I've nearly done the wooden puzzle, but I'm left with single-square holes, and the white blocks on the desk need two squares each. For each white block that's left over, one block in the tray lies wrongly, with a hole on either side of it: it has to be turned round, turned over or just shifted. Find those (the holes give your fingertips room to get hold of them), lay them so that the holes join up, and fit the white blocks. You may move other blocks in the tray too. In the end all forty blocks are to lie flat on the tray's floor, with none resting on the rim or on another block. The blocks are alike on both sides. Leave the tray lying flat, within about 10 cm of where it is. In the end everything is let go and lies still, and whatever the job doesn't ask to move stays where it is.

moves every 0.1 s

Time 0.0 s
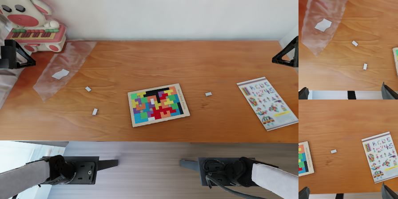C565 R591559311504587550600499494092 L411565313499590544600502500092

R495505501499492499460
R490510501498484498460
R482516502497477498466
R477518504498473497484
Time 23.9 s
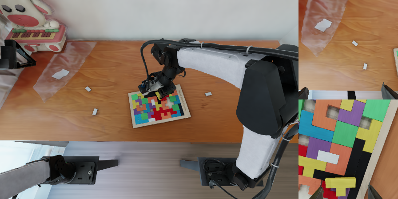C565 R508630325475597494457494590056 L411565312499590544600502500092

R501503498
R501502497
R501502497
R501502498
hold
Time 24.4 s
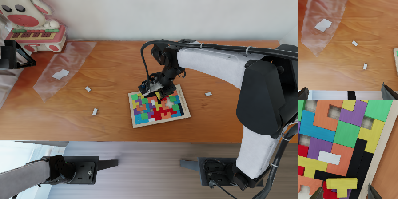C565 R508630324475597493457495590056 L411565312499590544600502500092

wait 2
R501503499499501500500
R502505498
R502507498498501500500
R501506499
R500506501499501500500
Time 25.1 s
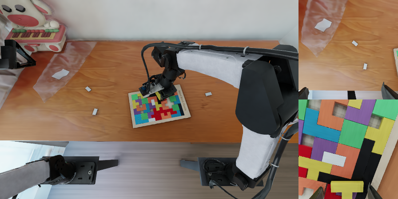C565 R509632322476597491457498590056 L411565312499590544600502500092

R500506501499501500500
R500504502
R500501503
R499500503
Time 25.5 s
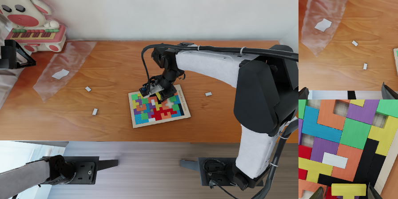C565 R509634322476597490457499590056 L411565312499590544600502500092

R499500503
R499500503
R499500503
R499500503
R500500502
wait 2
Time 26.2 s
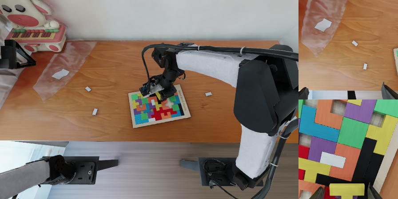C565 R509634323476597490458499591056 L411565312499590544600502500092

hold
hold
R500499500500500500482
R500499500500500500482
R500499500500500500492
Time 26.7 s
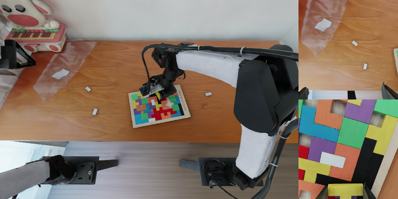C565 R509634323476596490458498591044 L411565312499590544600502500092

R500499500500500500495
R500499501500500500495
R500499500500500500495
R500499500500500500505
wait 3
R499496501
R499493501501500501500
R498489503503500502500
R498485503504500502500
R498482503504500502500
R498478503505500503500
R498477503504508501500
R500476502502516499500
R502479500500522497500
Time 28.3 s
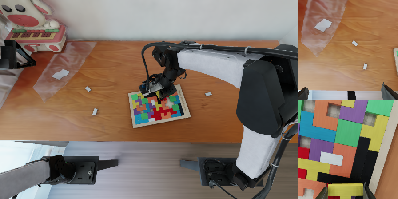C565 R509632323475596491466500594044 L411565312499590544600502500092

R503481499499525496500
R505482500500526495500
R506482499500527494500
R506483497500527494500
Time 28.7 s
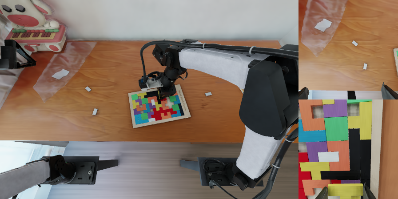C565 R511630323478597493491505600044 L411565312499590544600502500092

R506485495501527494500
R507487493501527494500
R508488493501527494500
R509488494501527494500
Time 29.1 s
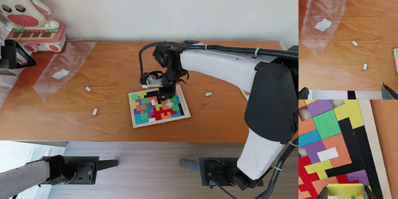C565 R514630321483598495519508598044 L411565312499590544600502500092

R509488494501527494500
R508489493502527494500
R508490493502527494500
R509490493502527494500
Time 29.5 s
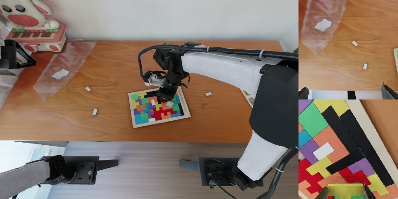C565 R516630319488599496545509589044 L411565312499590544600502500092

R509490495503528495500
R509491495504528495500
R508491495504528495500
R507492496505527495500
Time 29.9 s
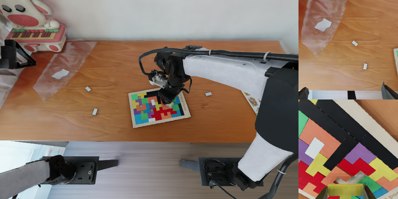C565 R520630316492600496568508573044 L411565312499590544600502500092

R507493497506527495500
R507493498506527495500
R506493499507528496500
R506493500507528496500
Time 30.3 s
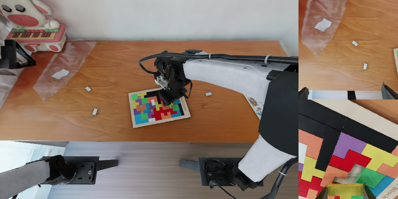C565 R522632314497600498586504551044 L411565312499590544600502500092

R506494500507528496500
R505494500508528496500
R504495501508527496500
R502493502508519497500
